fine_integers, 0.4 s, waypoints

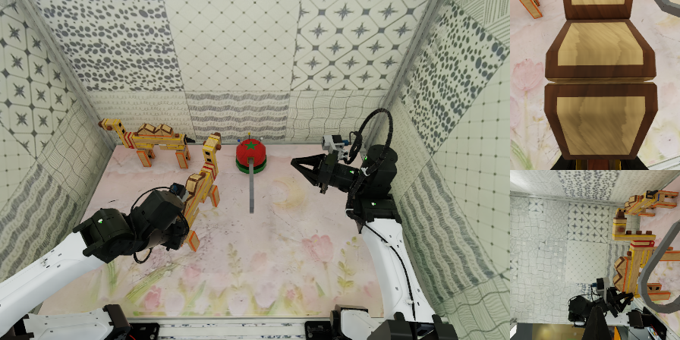R 311 -169 383, 41 91 -1, 9 -6 -99, 0. L 223 136 229, 55 -15 -82, -32 -95 -4, 31. Camera -107 -68 869, 63 0 -77, -1 -100 0
31127,-16911,38286,-15804,2487,-4069,0,22307,13641,22920,29061,-5037,9105,3124

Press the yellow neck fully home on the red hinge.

30376,-16947,35472,-16141,3003,-3191,0,21846,13805,19084,28822,-4675,7883,0
